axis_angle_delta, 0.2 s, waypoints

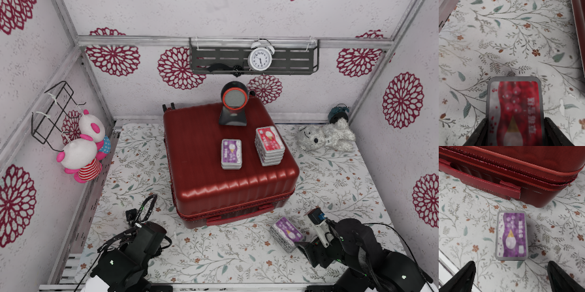R 138 -194 148, 57 43 -70, 61 -80 0, 80. L 156 302 86, 62 19 -76, 30 -95 1, 59. Camera -121 77 879, 64 -2 -77, -1 -100 1

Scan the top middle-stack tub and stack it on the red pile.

right position: 0.0 0.0 -0.1; rotation: 0.20 0.91 -0.36 0.4; gripper: 8.0
left position: -0.2 0.2 -0.1; rotation: 0.04 0.86 0.52 0.7; gripper: 4.9
